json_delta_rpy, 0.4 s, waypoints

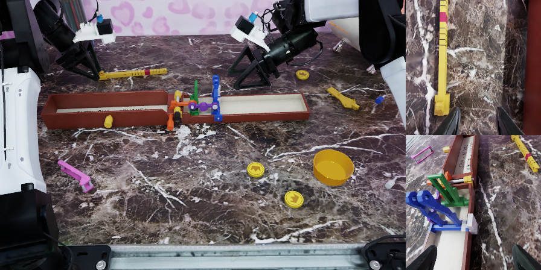R 434 -26 61, -19 85 -48, 97 9 -23, 78. L 480 323 52, -3 -49 -87, -99 -12 10, 40. Camera -219 45 540, 70 1 -72, 0 -100 -2

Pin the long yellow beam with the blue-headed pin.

{"right": {"position": {"x": 0.4, "y": 0.6, "z": 0.4}, "rotation": {"roll": -0.1, "pitch": 0.0, "yaw": -0.2}, "grip": 0.84}, "left": {"position": {"x": 8.2, "y": -0.5, "z": 12.3}, "rotation": {"roll": -1.0, "pitch": -3.3, "yaw": 0.2}, "grip": 0.44}}
